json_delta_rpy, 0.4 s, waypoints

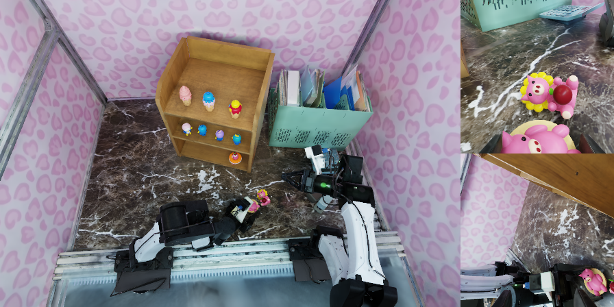R 193 -194 227, 42 85 -33, 30 -47 -83, 48. L 164 -86 24, 63 -73 -28, -75 -66 4, 59. Camera -110 2 972, 47 -2 -88, -6 -100 -1

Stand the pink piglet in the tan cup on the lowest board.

{"right": {"position": {"x": -5.0, "y": 1.3, "z": -84.1}, "rotation": {"roll": -35.0, "pitch": 8.3, "yaw": -5.1}, "grip": 0.66}, "left": {"position": {"x": 12.5, "y": 44.6, "z": 52.7}, "rotation": {"roll": -0.8, "pitch": -2.5, "yaw": 5.6}, "grip": 0.19}}
